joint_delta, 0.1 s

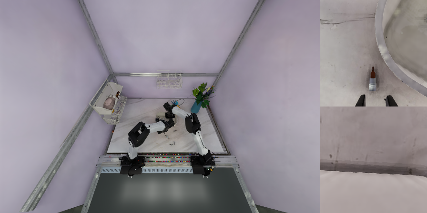R joints 33 138 116 -58 6 29, 433 -43 18, 18 0 -98, 5 -100 1, 11. L joints -51 111 73 -48 -28 -81, 285 69 42, 40 24 -89, 50 -87 0, 24. Camera -127 70 919, 63 0 -77, 0 -100 0

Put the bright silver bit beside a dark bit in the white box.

R500495521473500500514 L515504470545506530499
